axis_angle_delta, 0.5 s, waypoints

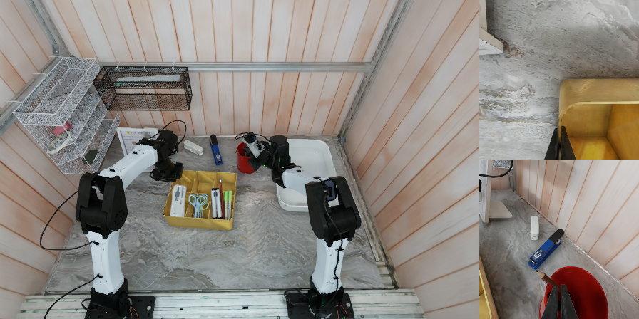R 516 -92 165, 70 64 -30, 71 -67 22, 4. L 439 199 73, 19 -3 -98, -9 -100 1, 3. Camera -124 -59 878, 64 -1 -77, -1 -100 0

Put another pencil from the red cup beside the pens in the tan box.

right position: -2.1 -4.1 12.1; rotation: 0.09 0.98 -0.18 26.2; gripper: 0.0
left position: -0.6 0.1 -0.4; rotation: 0.56 0.75 -0.35 1.6; gripper: 0.0
